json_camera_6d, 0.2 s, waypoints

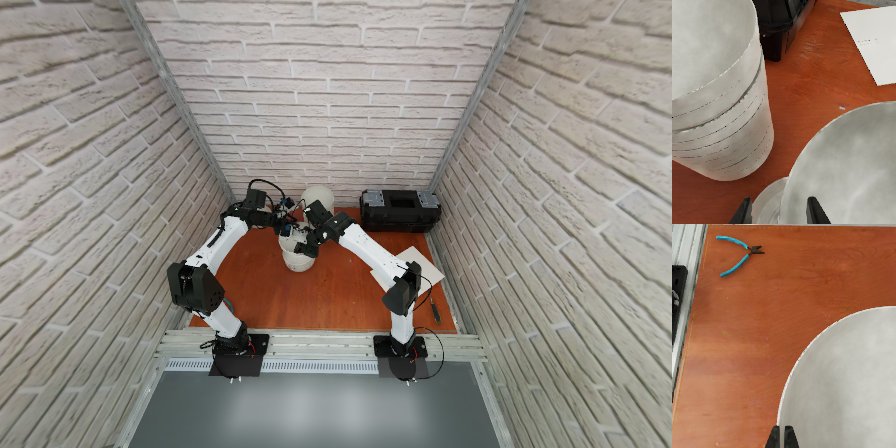R -145 99 706, -70 46 55, -2 -77 63, 2. L -172 -4 808, 74 11 66, 40 71 -57, 28. Camera 877, 1 -64 -77
{"right": {"position": [-0.145, 0.099, 0.706], "rotation": [-0.715, -0.433, -0.549, -0.016, -0.775, 0.632], "gripper": 0.002}, "left": {"position": [-0.172, -0.004, 0.808], "rotation": [0.537, -0.691, -0.484, 0.402, 0.714, -0.573], "gripper": 0.028}}

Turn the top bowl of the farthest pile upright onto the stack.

{"right": {"position": [-0.145, 0.099, 0.707], "rotation": [-0.717, -0.431, -0.548, -0.013, -0.777, 0.629], "gripper": 0.000}, "left": {"position": [-0.171, -0.003, 0.808], "rotation": [0.534, -0.691, -0.487, 0.401, 0.714, -0.574], "gripper": 0.028}}
